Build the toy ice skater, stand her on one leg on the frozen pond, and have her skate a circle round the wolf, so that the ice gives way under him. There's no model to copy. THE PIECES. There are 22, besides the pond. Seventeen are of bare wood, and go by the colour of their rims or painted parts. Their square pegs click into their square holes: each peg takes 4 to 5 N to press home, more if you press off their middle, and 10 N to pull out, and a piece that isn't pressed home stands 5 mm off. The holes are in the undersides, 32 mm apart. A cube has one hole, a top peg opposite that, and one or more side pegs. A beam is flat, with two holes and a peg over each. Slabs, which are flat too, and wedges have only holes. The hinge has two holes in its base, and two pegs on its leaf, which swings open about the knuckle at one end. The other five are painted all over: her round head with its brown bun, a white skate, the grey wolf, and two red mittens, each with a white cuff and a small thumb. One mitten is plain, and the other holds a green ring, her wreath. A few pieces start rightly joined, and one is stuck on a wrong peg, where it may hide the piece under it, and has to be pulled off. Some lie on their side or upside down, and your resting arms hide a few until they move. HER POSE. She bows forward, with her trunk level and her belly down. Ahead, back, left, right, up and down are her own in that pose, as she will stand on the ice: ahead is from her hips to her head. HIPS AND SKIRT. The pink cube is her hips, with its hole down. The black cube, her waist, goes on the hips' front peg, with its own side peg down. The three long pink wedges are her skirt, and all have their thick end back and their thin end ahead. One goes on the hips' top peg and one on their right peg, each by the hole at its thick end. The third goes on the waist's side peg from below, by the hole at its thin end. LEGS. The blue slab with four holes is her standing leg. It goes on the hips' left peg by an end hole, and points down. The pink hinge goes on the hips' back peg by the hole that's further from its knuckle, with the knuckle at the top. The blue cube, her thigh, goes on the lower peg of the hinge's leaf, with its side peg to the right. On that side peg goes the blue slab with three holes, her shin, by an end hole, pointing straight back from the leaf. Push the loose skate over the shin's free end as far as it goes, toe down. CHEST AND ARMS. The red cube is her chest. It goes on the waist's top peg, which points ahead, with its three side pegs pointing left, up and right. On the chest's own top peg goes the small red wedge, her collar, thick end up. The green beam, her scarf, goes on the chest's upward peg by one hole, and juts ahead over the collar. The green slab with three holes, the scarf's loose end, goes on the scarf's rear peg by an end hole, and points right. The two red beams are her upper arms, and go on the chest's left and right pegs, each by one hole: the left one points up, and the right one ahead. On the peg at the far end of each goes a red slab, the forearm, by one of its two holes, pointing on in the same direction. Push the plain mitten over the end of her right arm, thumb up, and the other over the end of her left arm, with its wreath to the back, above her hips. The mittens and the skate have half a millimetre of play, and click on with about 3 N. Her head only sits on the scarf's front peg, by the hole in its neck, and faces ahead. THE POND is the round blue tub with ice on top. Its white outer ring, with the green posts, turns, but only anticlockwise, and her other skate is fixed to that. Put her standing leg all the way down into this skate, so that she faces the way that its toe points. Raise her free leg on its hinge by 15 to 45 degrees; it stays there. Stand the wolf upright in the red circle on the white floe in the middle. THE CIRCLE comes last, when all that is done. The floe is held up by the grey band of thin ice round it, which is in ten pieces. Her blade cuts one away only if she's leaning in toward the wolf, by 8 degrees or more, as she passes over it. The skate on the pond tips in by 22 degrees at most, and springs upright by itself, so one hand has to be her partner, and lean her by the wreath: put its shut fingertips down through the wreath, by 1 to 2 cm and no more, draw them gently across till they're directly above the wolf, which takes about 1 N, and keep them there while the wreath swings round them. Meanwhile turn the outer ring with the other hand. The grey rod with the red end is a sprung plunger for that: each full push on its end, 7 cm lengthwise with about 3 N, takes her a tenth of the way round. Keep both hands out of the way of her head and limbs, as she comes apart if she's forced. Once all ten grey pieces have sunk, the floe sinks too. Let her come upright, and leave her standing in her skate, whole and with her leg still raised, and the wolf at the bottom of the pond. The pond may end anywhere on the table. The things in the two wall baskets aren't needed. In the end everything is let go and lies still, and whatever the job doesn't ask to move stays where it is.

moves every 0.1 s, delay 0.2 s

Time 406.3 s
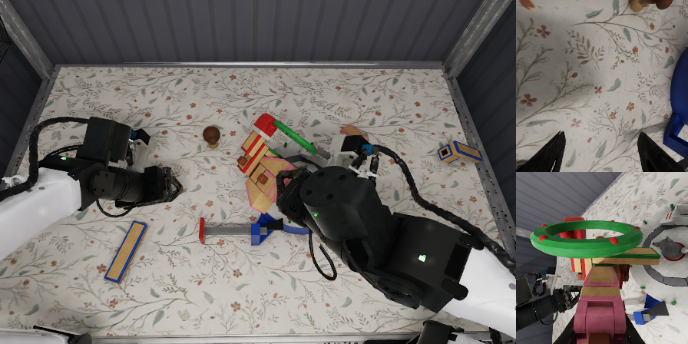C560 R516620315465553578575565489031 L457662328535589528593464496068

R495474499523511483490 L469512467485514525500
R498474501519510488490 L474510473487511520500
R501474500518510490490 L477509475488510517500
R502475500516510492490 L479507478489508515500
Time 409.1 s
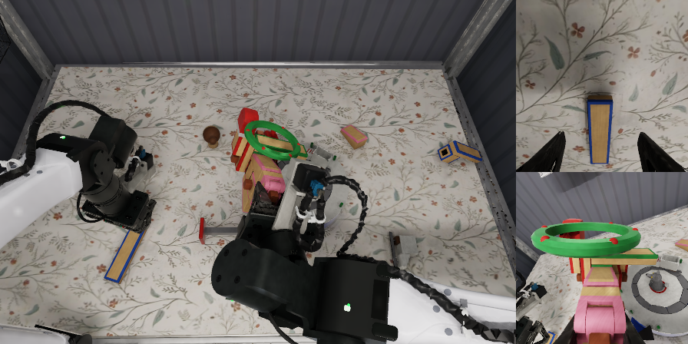C560 R509614309488532594593536500031 L442663313502600501595499468068

R503491501504504501490 L498502498
R503491501504504501490 L498502498
R503491501504504501490 L498502498
R503491501505504500490 L498502498
R503491501504504500490 L498502498
R502492501504503501490 L498502498
R502492501503503501490 L499501498
R502493501503503501490
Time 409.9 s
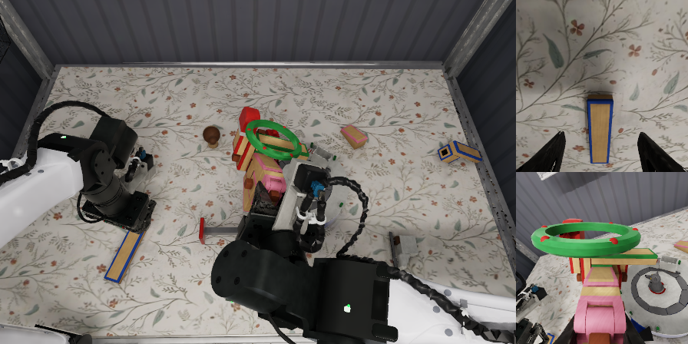C560 R509613309489531595593536499031 L442663313501600500595499468068

R502493501503503501490
R502493501503503500490 L499509500
R502493501503503500490 L498517500
R502494501503503500490 L498517500
R502494501503503500490 L498521498
R502495501503503500490 L499520498
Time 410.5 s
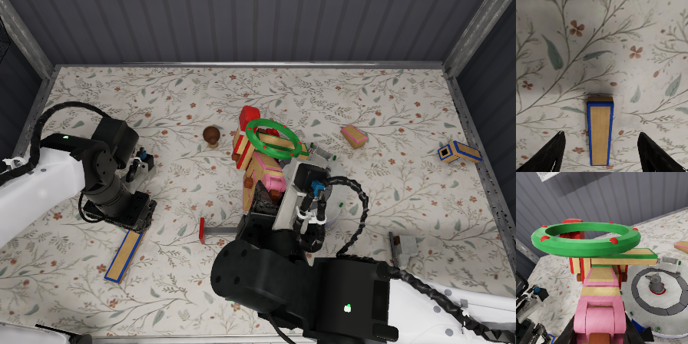C560 R509613309489530595593536499031 L442665313501600500595499469068

R502495501503503500490 L499521498
R502495501503502500490 L499516498
R502495501503502500490 L499514498
R502495501503502500490 L499513498
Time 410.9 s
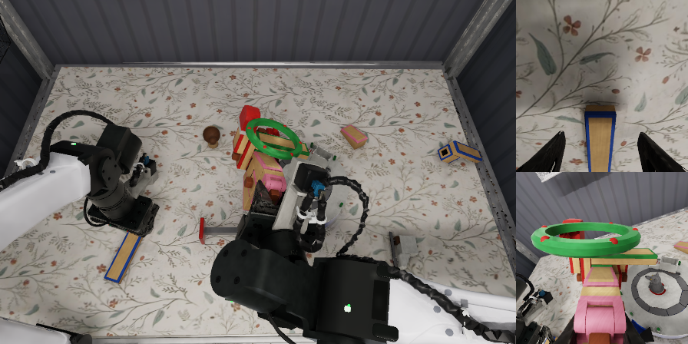C560 R510613309489530595593536499031 L442670313501600499595499469068

R502495501503502500490 L499515497
R502495501503502500490 L499517496
R502495501503502500490 L499517497
R502495501503503500490 L499514496
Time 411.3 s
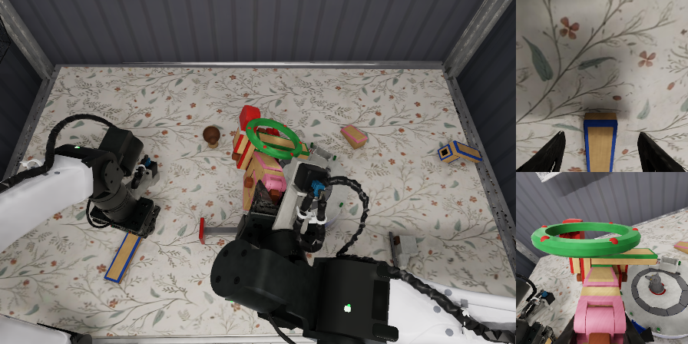C560 R510613309489530595593536499031 L442672313501600500595499469068

R502495501503502500490 L498510497
R501497500 L498507496
R500498500 L498506496
L499506495
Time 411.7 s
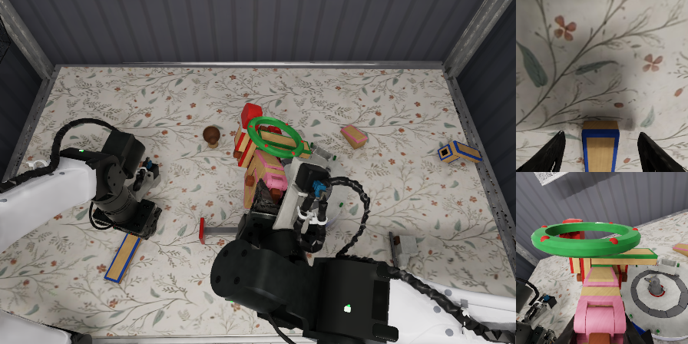C560 R510612309490529595593536499031 L442674314501600500595499469068

L499506495
L498506495
L498507495
L498507495
L499506495
